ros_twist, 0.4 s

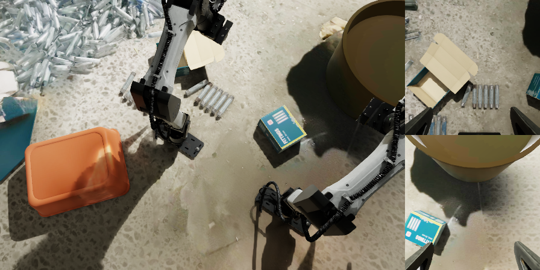R 279 -277 309, 50 -2 -87, 0 -100 2, 94. L 270 273 302, 47 -1 -88, 2 -100 2, 94. Camera -217 -36 983, 27 19 -95, 58 -82 0

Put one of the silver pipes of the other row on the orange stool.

right_twist: {linear: {x: 0.000, y: 0.000, z: 0.000}, angular: {x: 0.00, y: 0.00, z: 0.00}}
right_gripper: {position: 0.094}
left_twist: {linear: {x: 0.005, y: 0.077, z: -0.063}, angular: {x: 0.24, y: 0.16, z: -0.25}}
left_gripper: {position: 0.081}
